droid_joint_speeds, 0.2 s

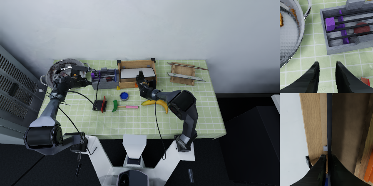R joints 43 108 -55 60 -28 53, 410 -40 107, 83 22 -51, -52 -4 -85, 4. L joints 4 73 -49 -14 38 18, 327 288 183, 56 -7 -83, -12 -99 0, 20. Camera -142 -29 938, 46 -2 -89, 0 -100 2

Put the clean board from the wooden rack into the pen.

[-0.05, 0.06, -0.10, 0.06, 0.08, -0.09, 1.00, 0.00, 0.00, 0.00, 0.00, 0.00, 0.00, 0.80]
